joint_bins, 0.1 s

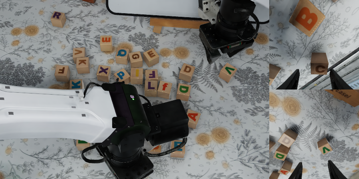R joints 24 117 99 -72 1 0, 360 -152 87, -1 -1 -100, 39 -92 1, 47. L joints -69 97 63 -58 0 -17, 101 46 42, -2 5 -100, -78 -62 -2, 56. Camera -99 -1 724, 49 5 -87, 7 -100 -2

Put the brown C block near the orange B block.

128 128 128 128 128 128 130 128 129 126 131 128 128 152
